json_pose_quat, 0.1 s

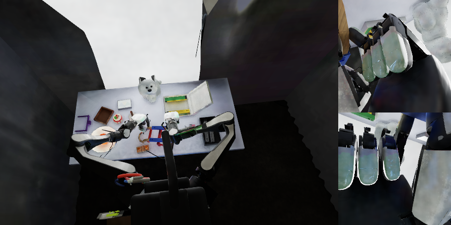R 343 -23 115, 3 54 -84, -99 15 6, 20, tips 30 89 68, 35 45 74, 15 70 -3, 30 67 -19, 44 66 -31. L 373 110 65, -17 -46 -87, 96 -26 -5, 11, tips 9 -91 84, 7 -54 87, 16 -80 19, 36 -79 13, 54 -79 7. Camera -182 -5 1281, 48 -3 -88, -9 -100 -1
{"right": {"position": [0.343, -0.023, 0.115], "rotation": [0.196, -0.620, 0.732, 0.206], "gripper": 0.020, "thumb": [0.030, 0.089, 0.068], "index": [0.035, 0.045, 0.074], "middle": [0.015, 0.070, -0.003], "ring": [0.030, 0.067, -0.019], "little": [0.044, 0.066, -0.031]}, "left": {"position": [0.373, 0.110, 0.065], "rotation": [0.137, 0.765, 0.591, -0.215], "gripper": 0.011, "thumb": [0.009, -0.091, 0.084], "index": [0.007, -0.054, 0.087], "middle": [0.016, -0.080, 0.019], "ring": [0.036, -0.079, 0.013], "little": [0.054, -0.079, 0.007]}}

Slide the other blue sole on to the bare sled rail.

{"right": {"position": [0.339, -0.023, 0.115], "rotation": [0.197, -0.618, 0.731, 0.210], "gripper": 0.000, "thumb": [0.030, 0.090, 0.068]}, "left": {"position": [0.372, 0.110, 0.065], "rotation": [0.137, 0.765, 0.591, -0.217], "gripper": 0.000}}
